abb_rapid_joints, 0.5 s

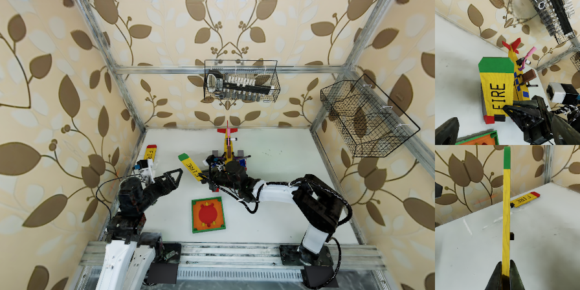R joints 52 103 54 34 -14 6, 282 125 182, 38 89 -25, 89 -43 -18, 6. L joints -1 25 33 -27 26 -38, 229 225 266, 84 -46 -29, -14 -71 69, 92. Camera -124 31 871, 64 3 -77, 2 -100 -2
T_ROB_R: MoveAbsJ [52.1,103.0,53.7,33.9,-13.8,6.3], vmax, fine, tool0;
T_ROB_R: g_MoveTo 6.0;
T_ROB_L: MoveAbsJ [-0.8,24.5,32.6,-26.9,25.8,-38.5], vmax, fine, tool0;
T_ROB_L: g_MoveTo 92.2;

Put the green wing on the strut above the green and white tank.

T_ROB_R: MoveAbsJ [44.3,99.1,59.0,16.0,-37.1,-21.3], vmax, fine, tool0;
T_ROB_R: g_MoveTo 0.0;
T_ROB_L: MoveAbsJ [11.7,39.6,49.2,-47.8,48.6,-24.5], vmax, fine, tool0;
T_ROB_L: g_MoveTo 92.3;
